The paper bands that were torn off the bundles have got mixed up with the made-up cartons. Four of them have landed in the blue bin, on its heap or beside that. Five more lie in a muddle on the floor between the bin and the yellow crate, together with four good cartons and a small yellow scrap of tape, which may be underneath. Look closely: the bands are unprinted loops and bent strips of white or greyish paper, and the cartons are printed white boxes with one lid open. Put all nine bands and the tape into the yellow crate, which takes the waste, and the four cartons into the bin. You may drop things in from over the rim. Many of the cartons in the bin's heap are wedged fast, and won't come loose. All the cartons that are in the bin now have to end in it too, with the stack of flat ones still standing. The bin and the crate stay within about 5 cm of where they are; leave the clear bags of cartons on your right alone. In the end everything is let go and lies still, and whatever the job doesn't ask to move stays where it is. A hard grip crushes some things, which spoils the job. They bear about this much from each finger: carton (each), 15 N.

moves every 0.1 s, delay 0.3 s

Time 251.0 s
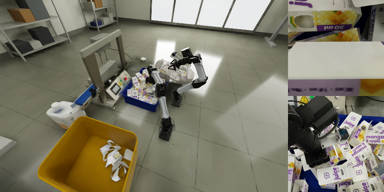C545 R567648507425553539541493591094 L522716517492594532599511492066

hold
L500500500500500500520
L500500500500500500520
L500500500500500500511
hold
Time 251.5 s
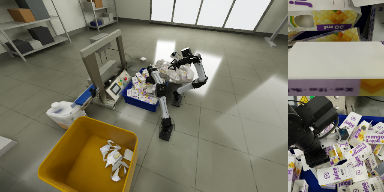C545 R567648507425553539541493591094 L522715517492594532599511492066

hold
hold
hold
hold
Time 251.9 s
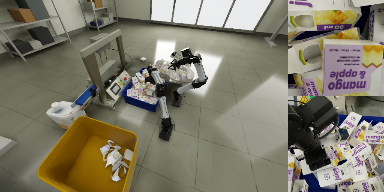C545 R567648507425553539541493591094 L522715517492594532599511492086

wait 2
L500496498501499499500
L499485492503497499500
L498468482505494499500
L497447469509490499500
L498423458515486499500
L500410447519483499500
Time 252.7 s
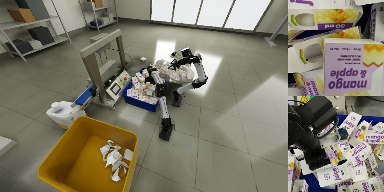C545 R567648507425553539541493591094 L522716516492595531599511493086

L503411441521481499500
L505423438520480498500
L507439438518481496500
L508453442516482496500
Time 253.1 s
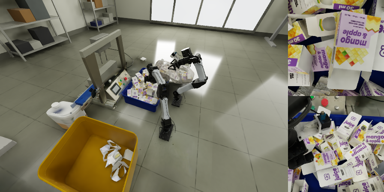C545 R567648507425553539541493591094 L520697502488592538599510506086

L509465449515484496500
L509474460513487496500
L506482474510491497500
L503489489508494498500
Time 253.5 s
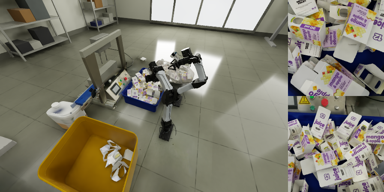C545 R567648507425553539541493591094 L521678481482585550597505525086

L502495498505497498500
L502497501504498499500
L502495502504499499500
L501495501504499500500
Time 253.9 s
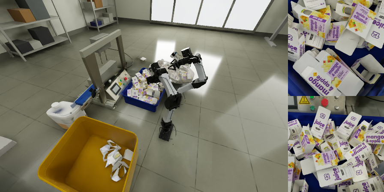C545 R567648507425553539541493591094 L523673472479582554594501534086

L502495501504499500500
L501496501504499500500
L502496500503500500500
L502495500
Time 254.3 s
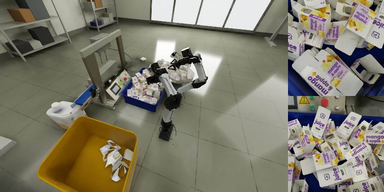C545 R567648507425553539541493591094 L523673472479582554594501535086

L501496500
hold
hold
hold
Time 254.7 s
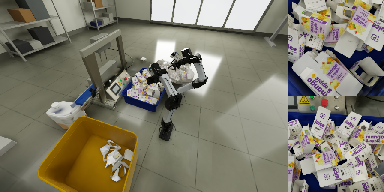C545 R567648507425553539541493591094 L523673472479580556593500536086

hold
hold
hold
hold
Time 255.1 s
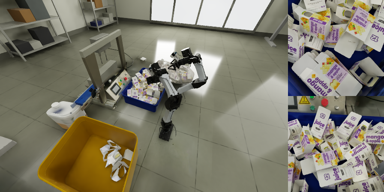C545 R567648507425553539541493591094 L523672472479580556593500536086

hold
hold
hold
hold
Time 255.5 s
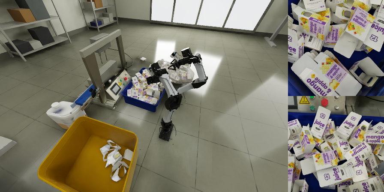C545 R567648507425553539541493591094 L523672472479580556594499535086

hold
hold
hold
hold
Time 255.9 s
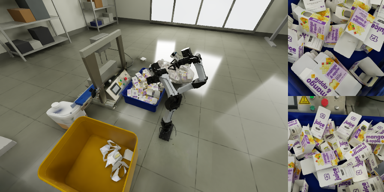C545 R567648507425553539541493591094 L523672472479580556594499535086

done
